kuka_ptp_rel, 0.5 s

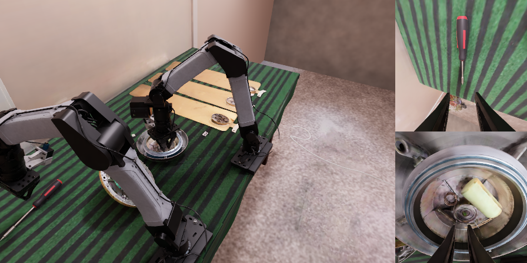R joints 34 106 69 -53 0 48, 269 -51 37, -1 0 -100, -25 -97 0, 23. L joints 20 113 96 -56 0 99, 418 386 123, 27 10 -96, -94 -18 -29, 46. Camera -240 488 700, 43 -65 -63, -83 -56 0

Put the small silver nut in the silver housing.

R: PTP_REL {A1 2.03, A2 -2.71, A3 10.69, A4 -15.15, A5 -0.10, A6 2.59}
R: GRIP(36.0)
L: GRIP(45.4)
